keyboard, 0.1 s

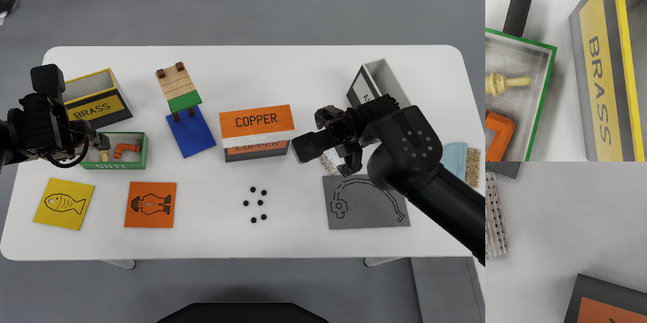R 208 785 342, -4 98 19, -40 -19 90, 95. L -341 769 331, -7 97 25, 97 0 24, 34. Camera 848, 1 93 37, 100 -1 0

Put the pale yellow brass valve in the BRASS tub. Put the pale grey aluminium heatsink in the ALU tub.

R> f1 s3 k2 q1 l3 L> d2
